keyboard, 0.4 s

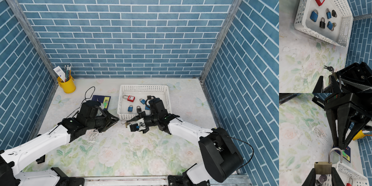R -42 711 385, -89 46 7, -24 -59 77, 29. L -113 693 398, 64 62 46, 59 -77 22, 13. Camera 868, 1 77 64, 100 -1 0

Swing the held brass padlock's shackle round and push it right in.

R> x29 L> a1 f6 s2 k4 q3 l2
